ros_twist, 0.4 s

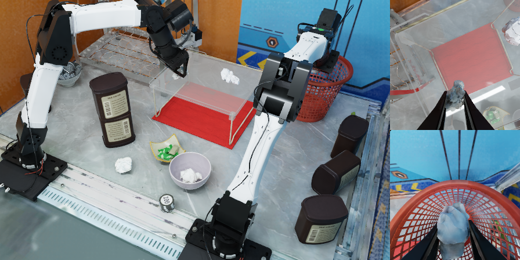R 620 -345 169, 70 -3 -71, -7 -100 -3, 48. L 413 38 155, 36 -17 -92, -45 -89 -1, 28. Camera -437 -434 807, 66 32 -68, 44 -90 0

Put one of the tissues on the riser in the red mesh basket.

right_twist: {linear: {x: 0.001, y: 0.000, z: -0.001}, angular: {x: 0.00, y: 0.01, z: 0.00}}
right_gripper: {position: 0.004}
left_twist: {linear: {x: 0.000, y: 0.000, z: 0.000}, angular: {x: 0.00, y: 0.01, z: 0.00}}
left_gripper: {position: 0.000}
